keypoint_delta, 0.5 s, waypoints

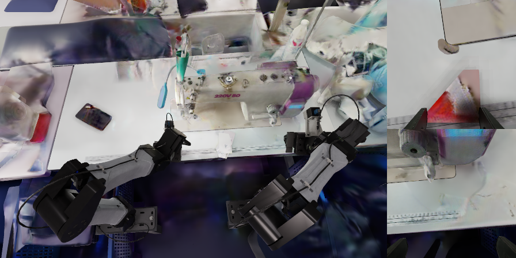R 356 690 319, -1 80 60, 100 1 0, 92. L -107 796 331, 2 84 54, 100 3 -8, 56. Camera 828, -2 89 46, 100 2 0

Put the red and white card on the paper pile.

R500500500496500500505500500 L506484501498489517507490515
